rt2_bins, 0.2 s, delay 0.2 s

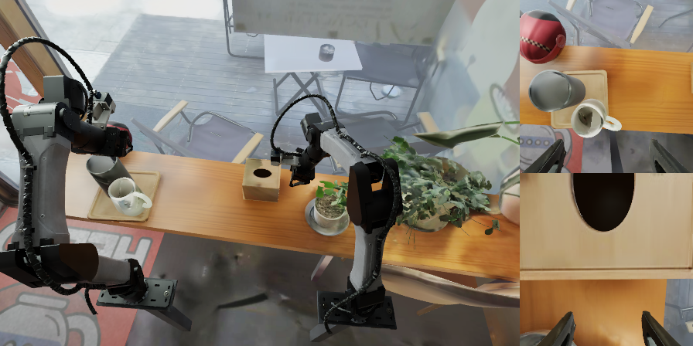R 380 -123 81, 0 37 -93, 100 -3 -1, 59. L 281 352 309, 49 -1 -87, -1 -100 1, 74. Camera -170 -44 888, 57 3 -82, 7 -100 1

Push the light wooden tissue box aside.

0 128 141 121 128 128 128 96 142 140 114 124 136 153 113
